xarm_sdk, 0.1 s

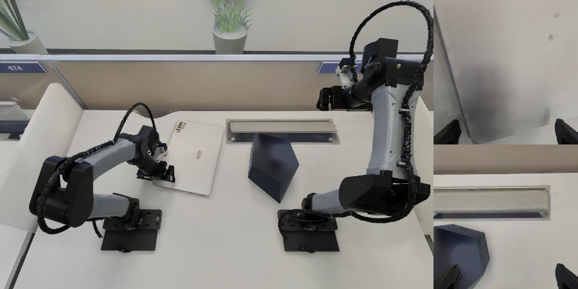R 280 -353 305, 45 0 -89, 0 -100 0, 93. L 150 223 27, -8 -25 -96, -19 -95 26, 93. Camera -179 8 831, 52 0 -86, 0 -100 0
right.set_servo_cartesian([280.0, -353.0, 304.6, 180.0, -26.6, -0.1])
right.set_gripper_position(850)
left.set_servo_cartesian([149.8, 223.1, 26.5, 164.7, 1.5, -11.6])
left.set_gripper_position(850)

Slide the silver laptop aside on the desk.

right.set_servo_cartesian([280.0, -352.9, 304.7, 180.0, -26.6, -0.1])
left.set_servo_cartesian([145.4, 210.3, 30.5, 163.1, 1.8, -11.2])
